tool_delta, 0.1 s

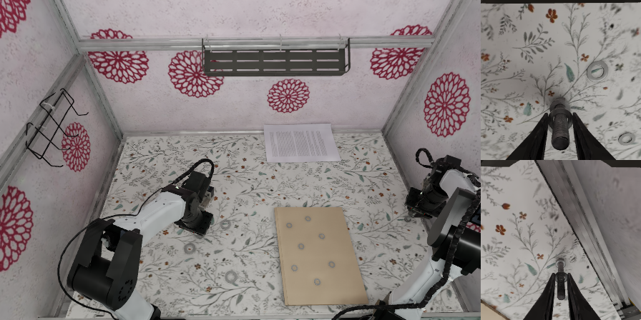R 565 833 458, 8 99 12, 86 0 -52, 18. L -138 833 411, 6 98 18, 93 1 -37, 36. Camera 882, -1 77 64, 100 1 0

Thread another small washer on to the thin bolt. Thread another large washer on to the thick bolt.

R499500510500498500513 L500501506500499500513
